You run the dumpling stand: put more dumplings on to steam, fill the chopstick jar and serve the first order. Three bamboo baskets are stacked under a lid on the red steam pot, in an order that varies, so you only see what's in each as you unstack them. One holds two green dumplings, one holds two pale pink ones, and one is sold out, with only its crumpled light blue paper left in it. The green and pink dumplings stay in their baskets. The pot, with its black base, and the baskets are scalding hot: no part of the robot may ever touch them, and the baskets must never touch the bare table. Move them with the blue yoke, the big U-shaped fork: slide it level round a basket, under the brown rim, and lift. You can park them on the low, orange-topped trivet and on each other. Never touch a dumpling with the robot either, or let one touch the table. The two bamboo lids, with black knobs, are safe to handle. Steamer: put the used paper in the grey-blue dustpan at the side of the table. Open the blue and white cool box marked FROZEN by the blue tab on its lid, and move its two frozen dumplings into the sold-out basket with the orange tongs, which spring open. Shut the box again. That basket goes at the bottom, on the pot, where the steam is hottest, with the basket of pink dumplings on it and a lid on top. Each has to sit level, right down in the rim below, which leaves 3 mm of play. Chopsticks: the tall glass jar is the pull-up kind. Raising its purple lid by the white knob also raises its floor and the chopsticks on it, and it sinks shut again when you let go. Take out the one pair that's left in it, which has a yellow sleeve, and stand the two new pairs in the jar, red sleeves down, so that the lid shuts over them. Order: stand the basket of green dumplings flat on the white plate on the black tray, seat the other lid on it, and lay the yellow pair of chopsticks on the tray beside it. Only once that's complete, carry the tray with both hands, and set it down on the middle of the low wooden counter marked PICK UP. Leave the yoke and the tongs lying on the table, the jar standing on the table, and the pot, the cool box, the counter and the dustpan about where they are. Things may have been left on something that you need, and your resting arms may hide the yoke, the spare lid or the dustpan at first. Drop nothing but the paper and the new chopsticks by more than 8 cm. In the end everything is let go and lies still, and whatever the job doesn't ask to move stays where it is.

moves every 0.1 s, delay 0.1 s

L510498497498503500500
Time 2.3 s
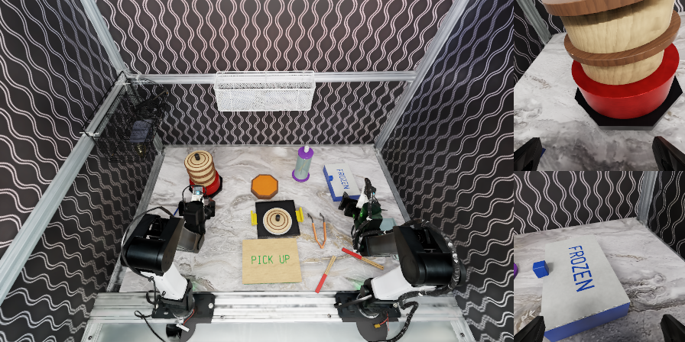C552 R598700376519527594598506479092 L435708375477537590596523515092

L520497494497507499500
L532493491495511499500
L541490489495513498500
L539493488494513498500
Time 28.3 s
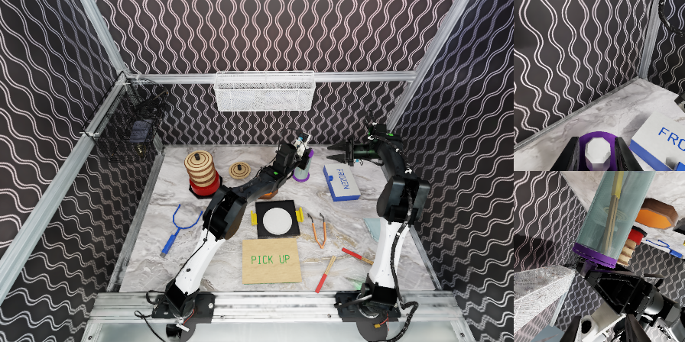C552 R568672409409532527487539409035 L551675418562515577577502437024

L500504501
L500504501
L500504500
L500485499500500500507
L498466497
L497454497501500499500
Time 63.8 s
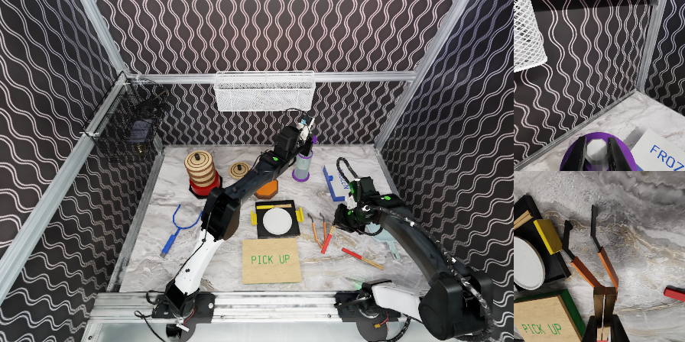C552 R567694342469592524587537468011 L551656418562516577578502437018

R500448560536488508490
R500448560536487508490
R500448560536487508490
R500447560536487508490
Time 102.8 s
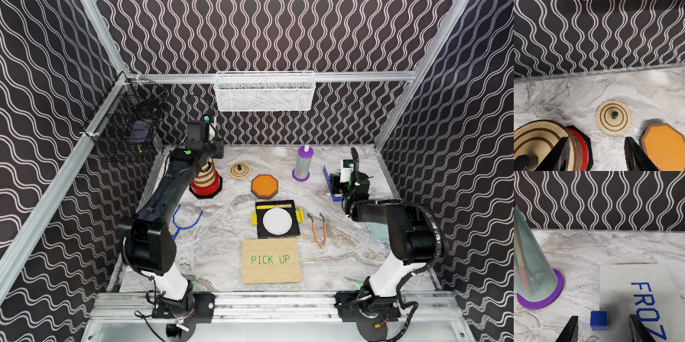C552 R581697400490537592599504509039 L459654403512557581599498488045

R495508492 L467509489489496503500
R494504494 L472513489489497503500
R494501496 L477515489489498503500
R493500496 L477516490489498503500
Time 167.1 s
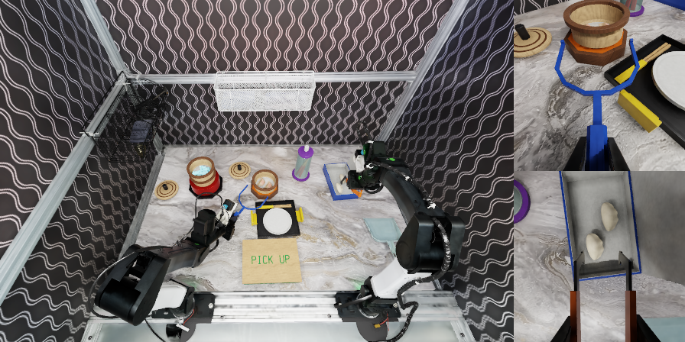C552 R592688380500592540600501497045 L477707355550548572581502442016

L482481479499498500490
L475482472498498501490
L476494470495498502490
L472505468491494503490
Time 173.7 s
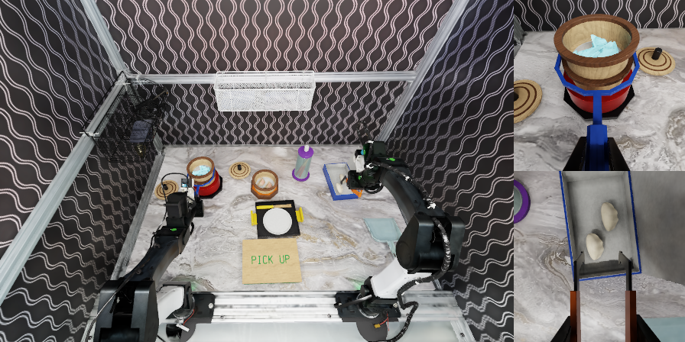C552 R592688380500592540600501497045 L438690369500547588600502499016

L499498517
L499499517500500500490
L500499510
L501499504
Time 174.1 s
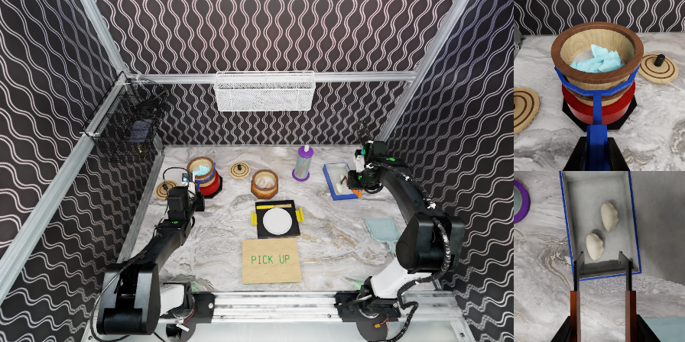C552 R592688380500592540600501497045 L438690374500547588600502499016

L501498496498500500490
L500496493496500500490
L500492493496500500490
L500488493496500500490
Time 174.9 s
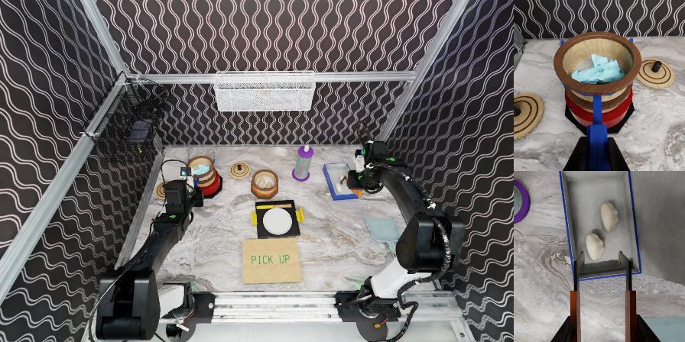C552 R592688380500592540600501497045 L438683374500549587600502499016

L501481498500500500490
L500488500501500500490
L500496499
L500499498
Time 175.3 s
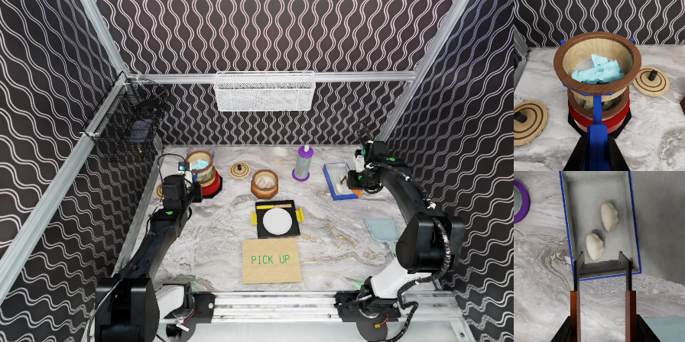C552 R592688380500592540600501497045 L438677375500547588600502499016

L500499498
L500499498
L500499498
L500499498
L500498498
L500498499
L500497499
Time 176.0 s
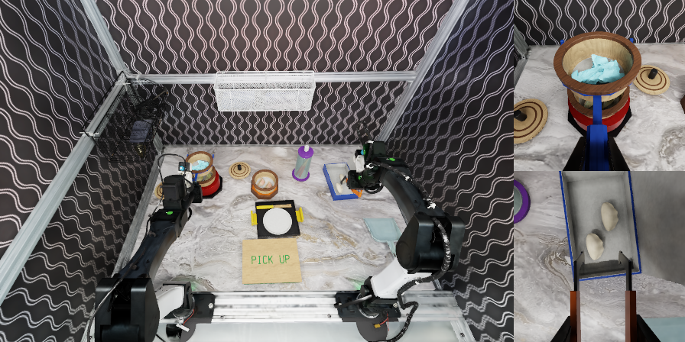C552 R592688380500592540600501497045 L438678375500548587600502499016

L500496500
L500497500
L500498500
hold
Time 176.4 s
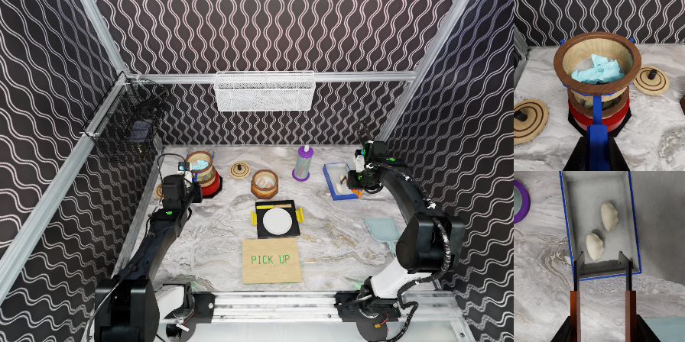C552 R592688380500592540600501497045 L438677375500548588600502499016

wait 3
L509496496500504500490
L517491492500508500490
L529486488500512500490
L539484486500516500490
L537488488499515500490
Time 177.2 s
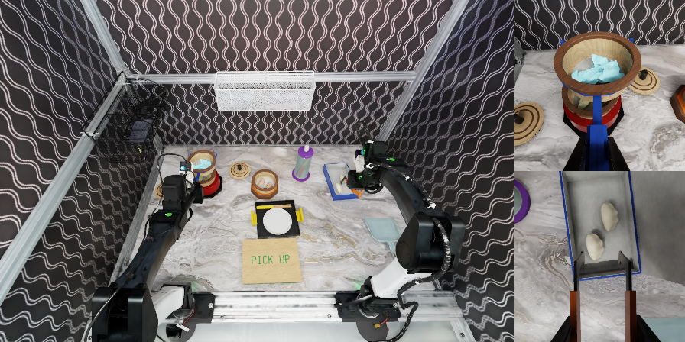C552 R592688380500592540600501497045 L443673372505547588600501493016

L538494488498516501490
L539498489497516501490
L540500489497516501490
L543499490498517501490
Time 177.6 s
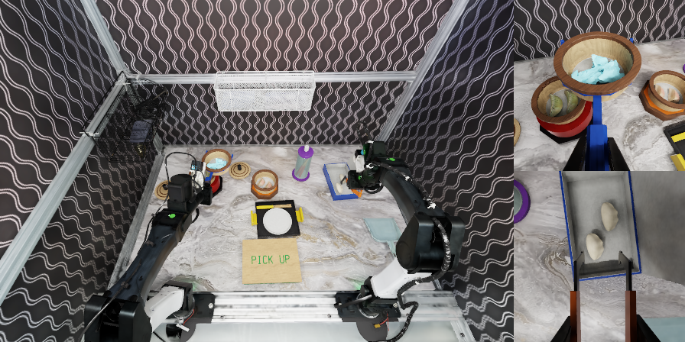C552 R592688380500592540600501497045 L455669369519546586597501477016

L544499491499517501490
L542500493499516501490
L543504495498516501490
L544509498498516501490
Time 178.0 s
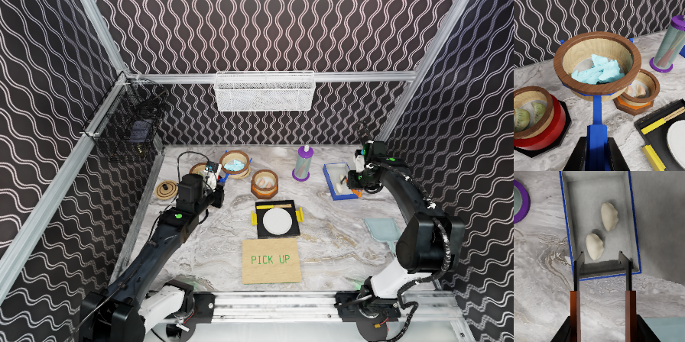C552 R592688380500592540600501497045 L468667367533546582592502462016

L542510499498515501490
L544510500499516500490
L546506502501516500490
L544503503502516499490
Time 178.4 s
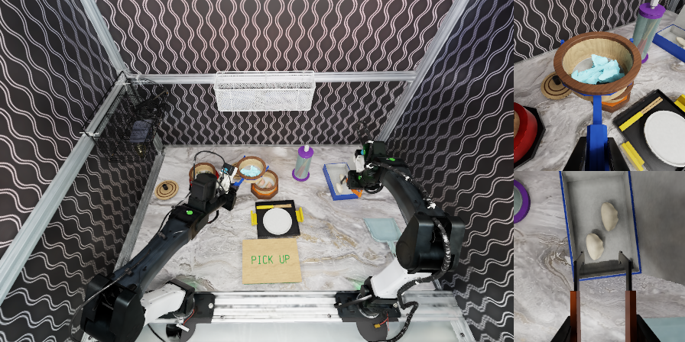C552 R592688380500592540600501497045 L481671365545550574585501448016

L546505504503517499490
L546507505503517499490
L545507505503517499490
L546509505503518498490
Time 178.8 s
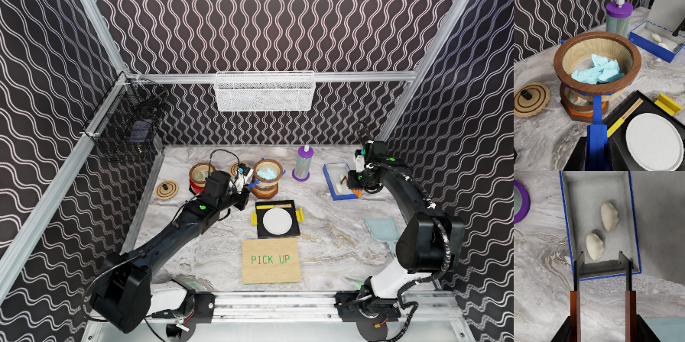C552 R592688380500592540600501497045 L493674366555550567577501436016

L546510505503519498490
L544510505503518498490
L545513504502519498490
L546515504502521498490
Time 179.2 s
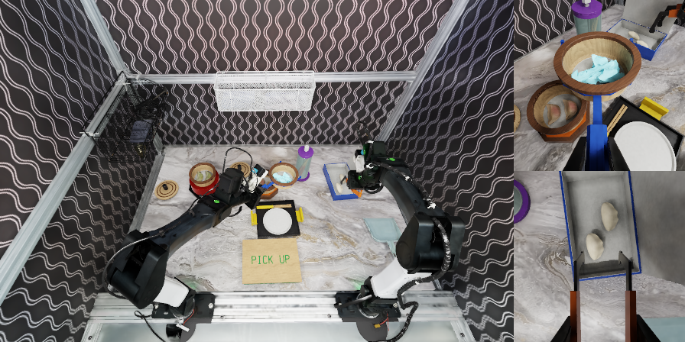C552 R592688380500592540600501497045 L505679368565550557566501424016

L542514504502520498490
L542519504502522498490
L540521502502524498490
L535518501502521498490
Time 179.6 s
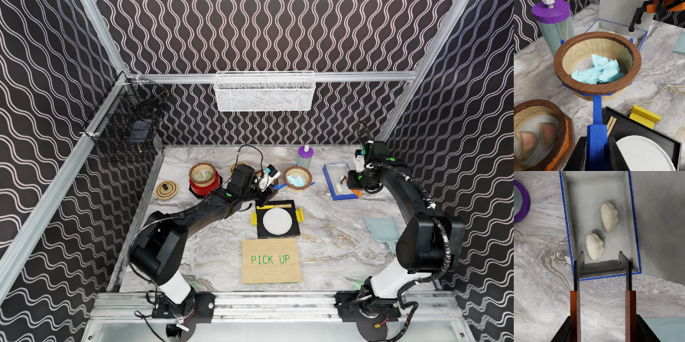C552 R592688380500592540600501497045 L517684372574550545552501414016

L530520499502518498490
L525519498501515498490
L523518499501513498490
L520518499501511498490
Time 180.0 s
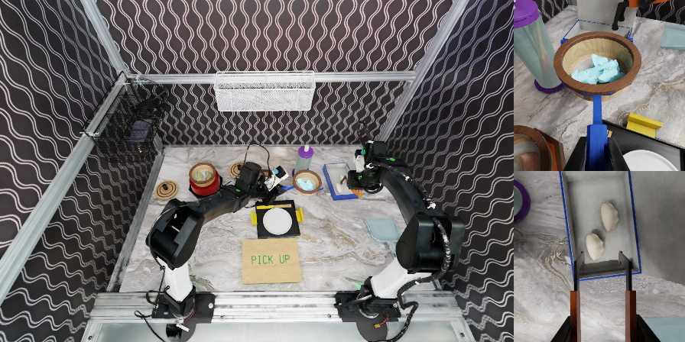C552 R592688380500592540600501497045 L524689374580549535540502408016

L515515497500509499490
L512513497500507499490
L510512497500506499490
L509514498499505499490
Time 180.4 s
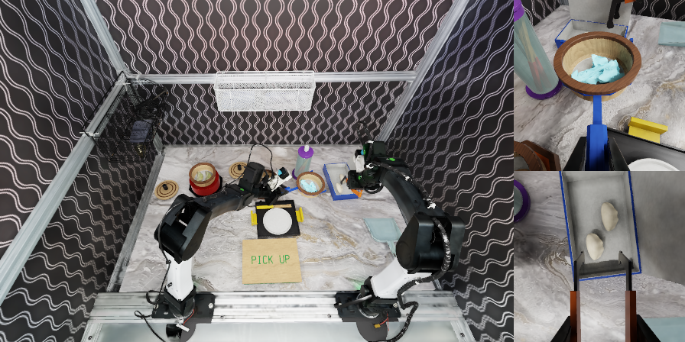C552 R592688380500592540600501497045 L527692375581548532535503407016

L508516498499504499490
L508518498498504499490
L508517498499504499490
L507514497499504499490
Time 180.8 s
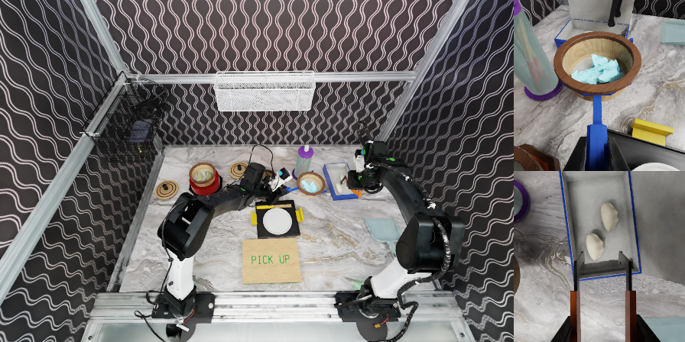C552 R592688380500592540600501497045 L528694377582548532535503406016

L506511496499504499490
L506509495499504499490
L505509494498504499490
L504509494498504500490
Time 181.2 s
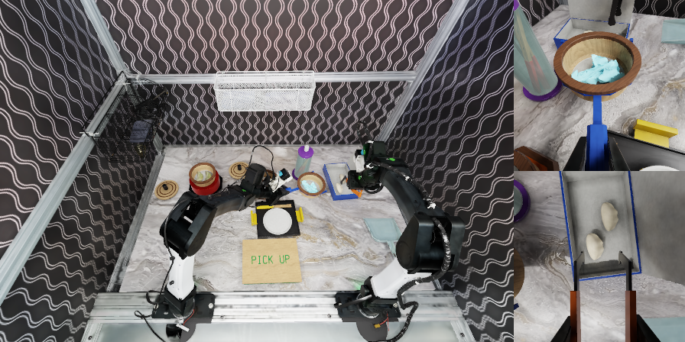C552 R592688380500592540600501497045 L529696377582547532534503406016

L503506495498503500490
L502503497
hold
hold
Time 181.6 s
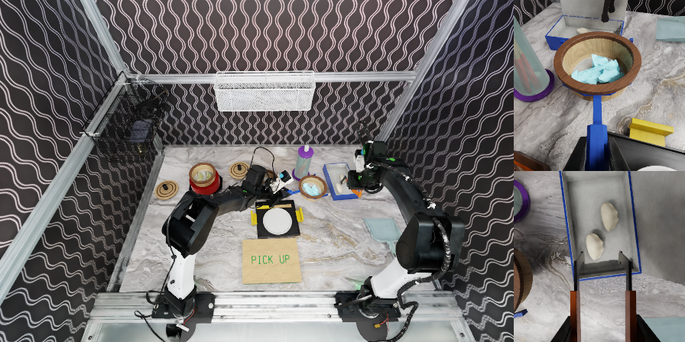C552 R592688380500592540600501497045 L530698376583548528531501405016

hold
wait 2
R499492503500496499500
R498484505500492499500
R494472507499486499500
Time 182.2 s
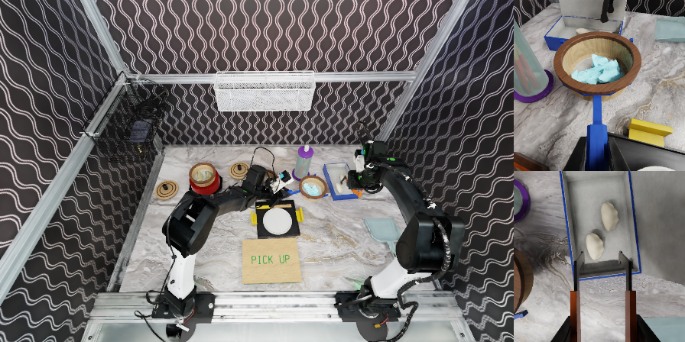C552 R592687380500592540600501498045 L530697375583548528531501405016

R490465507498481499500
R483466500496477499500
R477471491494474499500
R470481482493472499500
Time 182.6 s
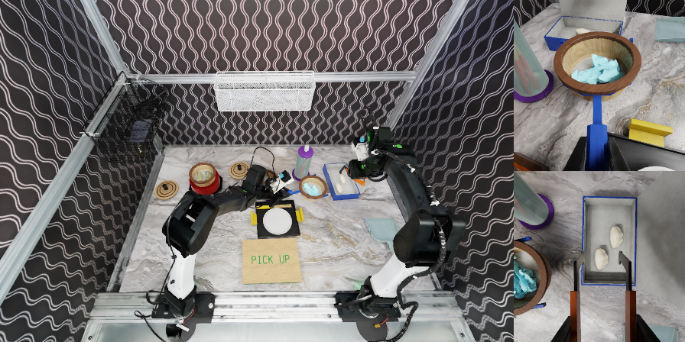C552 R590675384495590543599499514045 L530697375583547528531501405016

R464486479492470499500
R457493478493469499500
R457497480494471500500
R467501484495479500500
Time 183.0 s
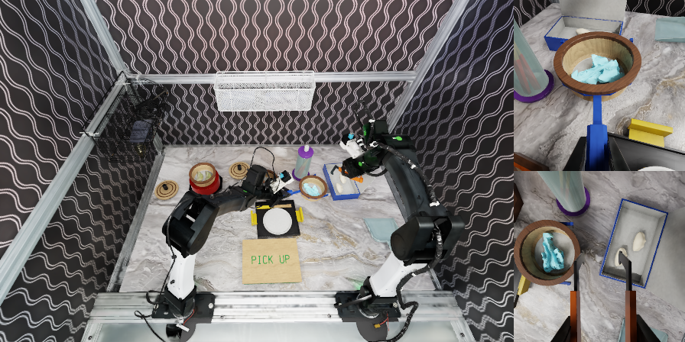C552 R579669380486592537591498541045 L530697375583547528531501405016

R472503488496483500500
R476504493498486500500
R476504495498487500500
R478505496498488501500
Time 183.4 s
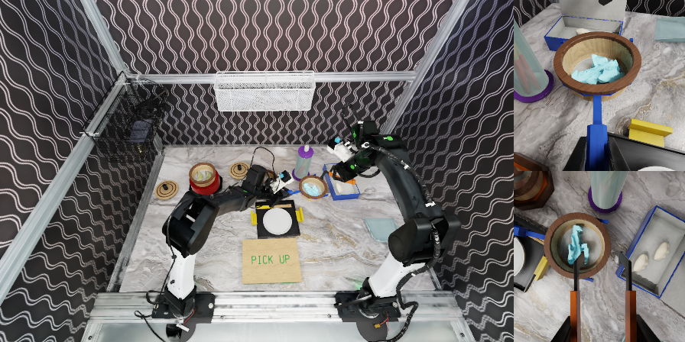C552 R571669377480593532583499556045 L530697375583547528531501405016

R484505497498491501500
R489506498498493501500
R491507498499495501500
R492510499499496501500
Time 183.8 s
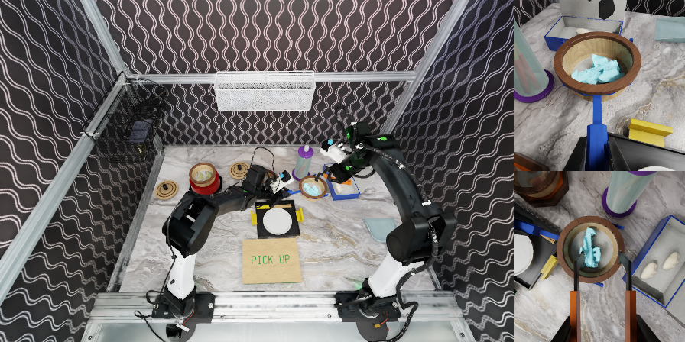C552 R567670376478593530579499562045 L530697375583547528531501405016

R492513499498496501500
R492513499498496501500
R492512499499496501500
R493510499499497501500
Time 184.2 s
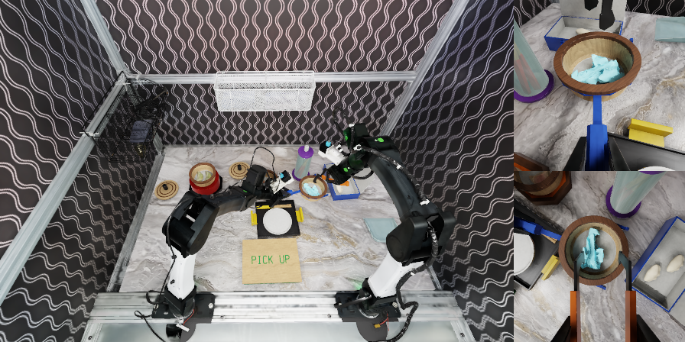C552 R565672376477593529577499564045 L530697375583547528531501405016

R494508499
R495504499
R496503499
R496504498
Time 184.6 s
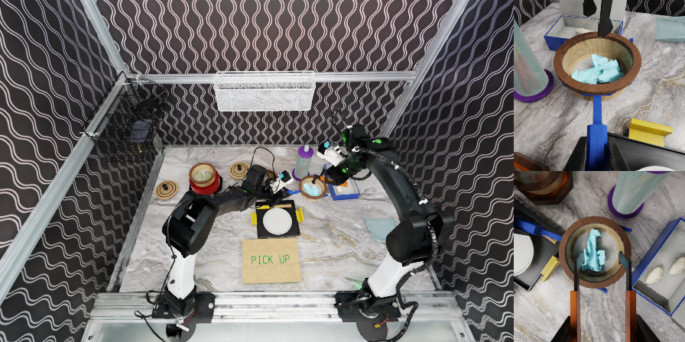C552 R565673377477593529577499564045 L530698375583548528531501405016

R496504498
R497504498
R498502499
hold
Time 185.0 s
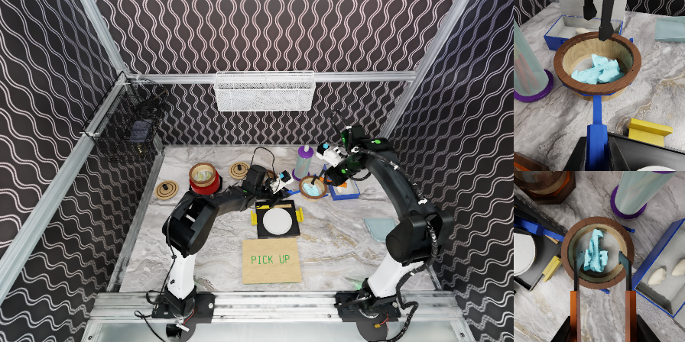C552 R564674376476593528576500565045 L530698375583548528531501405016

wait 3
R499505500
R497508500
R496511500
R495511501
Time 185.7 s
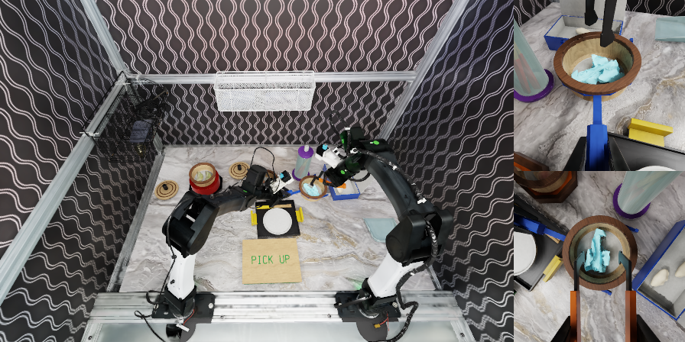C552 R563676376476593527575501566045 L530698375583548528531501405016

R496510502500501499500
R496509502
R498505503
R500504502
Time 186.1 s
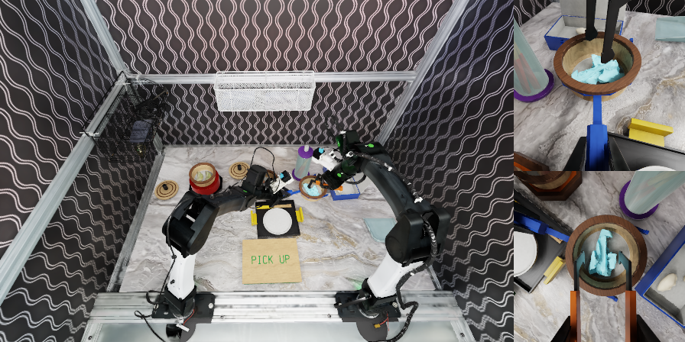C552 R561679375475593526574501567045 L530698375583548528531501405016

R502501502
R503501502
R503501501
R503501501
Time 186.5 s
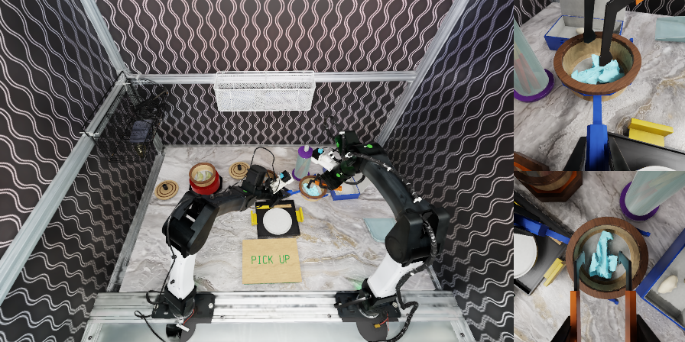C552 R561679376475593526574501567045 L530698375583548528531501405016

R503506502501502499500
R502511502
R502514501502501500500
R501512502504501500500
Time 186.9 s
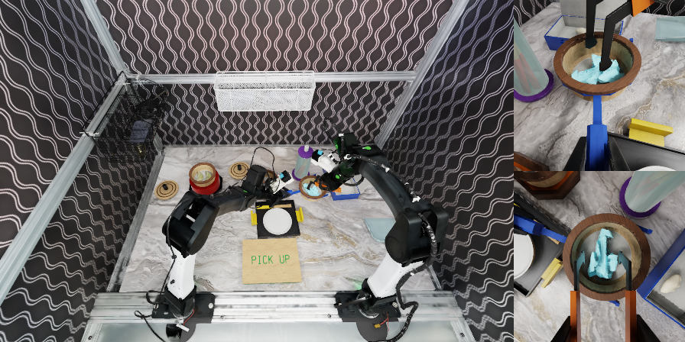C552 R561683376476594525575502566045 L530698375583548528531501405016

R501510504504500500500
R501505505505500500500
R501500505506500500500
R501500504505500500500
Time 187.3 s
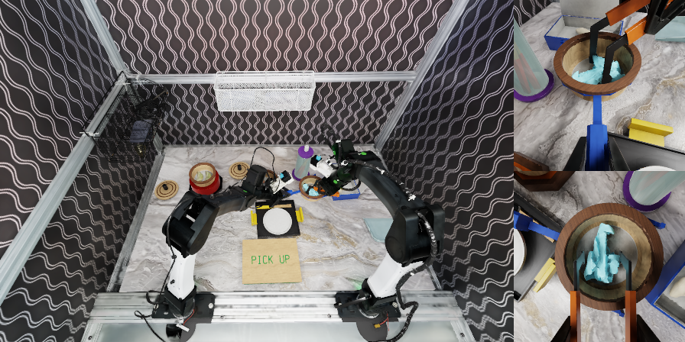C552 R561689376476594525575502566045 L530698375583548528531501405016

R501500502504500500500
R501497503504500500500
R501498502
R501499501502500500500
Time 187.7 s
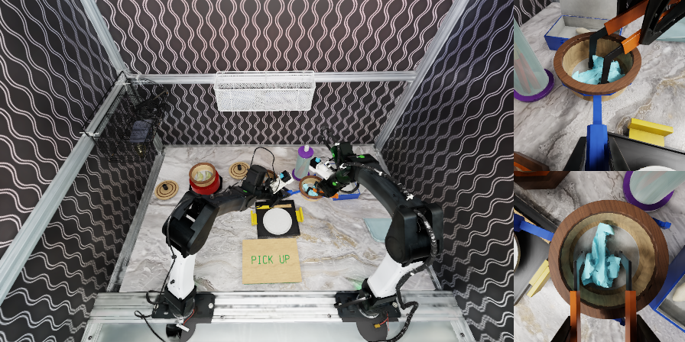C552 R561692376476594525575501566045 L530698376583548528531501405016

R501499500
R501497500501500500495 L500498500
R501496500501500500495 L500498500
R501496500 L500497500
